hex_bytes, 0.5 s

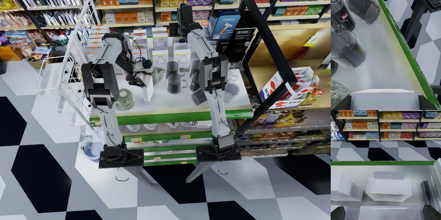R 79 639 852, -6 56 82, 100 0 7, 92. L -97 668 512, 68 70 -23, -31 -1 -95, 69. Camera 827, -1 88 47, 100 1 0

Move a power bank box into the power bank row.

7D48118107E47C581C0008057FE80080480880052C
